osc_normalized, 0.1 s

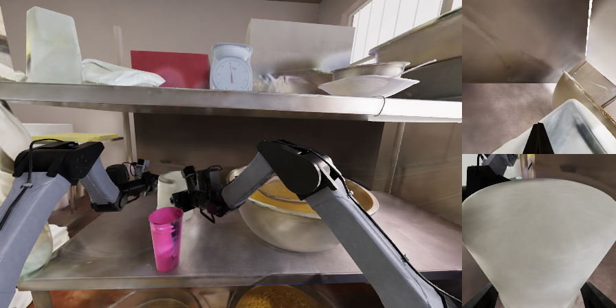R 473 141 101, 72 65 -25, 67 -74 0, 85. L 570 236 134, 61 -79 6, -61 -42 67, 0. Camera -140 -6 391, 98 -5 -19, -5 -100 3

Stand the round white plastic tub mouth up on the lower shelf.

[-0.022, -0.016, -0.003, -0.009, 0.008, -0.004, -0.87, -0.045, -0.050, 0.044, -0.007, -0.012, -0.049, 1.00]
